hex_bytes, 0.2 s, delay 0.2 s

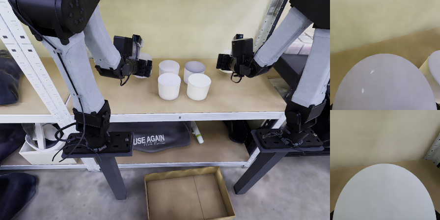R 321 426 744, 11 39 92, 99 -1 -11, 89. L -92 420 673, 26 47 85, 95 1 -30, 88. Camera 970, 2 72 69, 100 -3 0

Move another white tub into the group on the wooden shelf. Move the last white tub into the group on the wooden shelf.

8008008008008008003DF7F07FC8067FF7FE8003CB
